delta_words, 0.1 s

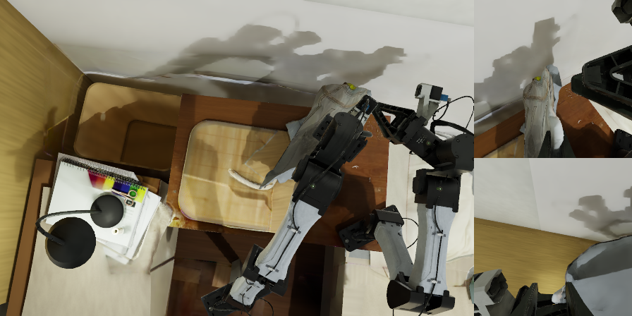R 310 836 240, -78 0 63, 13 98 16, 29. L 259 868 218, 50 62 60, 79 -4 -61, 9. Camera 1248, 0 99 15, 100 0 0

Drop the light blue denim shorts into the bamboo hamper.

R right 1 up 2 away 2 cw 1 open 1 L right 6 up 5 near 1 tipaway 2 cw 2 close 9
